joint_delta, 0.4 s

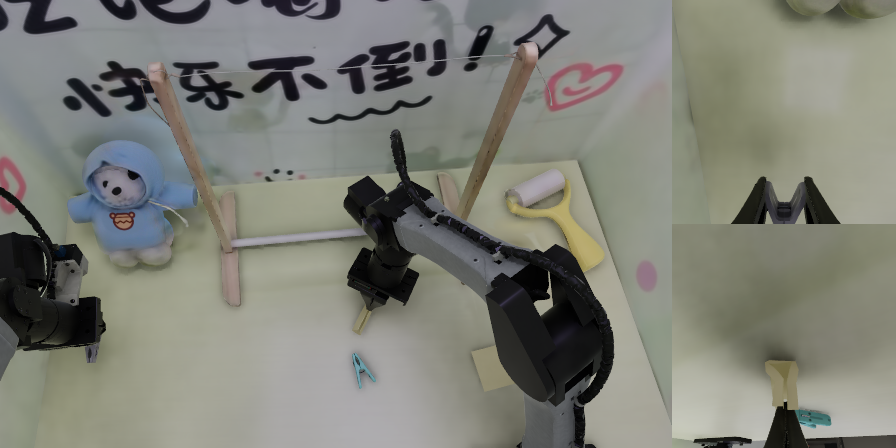R joints 31 117 85 -65 -18 60, 272 -87 33, -27 20 -94, -51 -86 -4, 1. L joints 12 78 54 -57 3 9, 248 355 91, 17 -1 -99, 5 -100 2, 27. Camera 32 -18 852, 43 -2 -90, -7 -100 -1

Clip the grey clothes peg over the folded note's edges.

R500500500500500500499 L373358420558531407497
